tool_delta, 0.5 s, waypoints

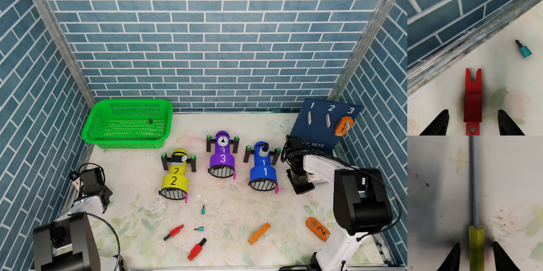R 382 871 433, 33 94 8, 22 1 -98, 40. L -422 845 385, -51 76 41, 62 -1 79, 56. Camera 886, 0 78 63, 100 0 0

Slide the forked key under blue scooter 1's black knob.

R509487460510499494501 L496500526500500501500
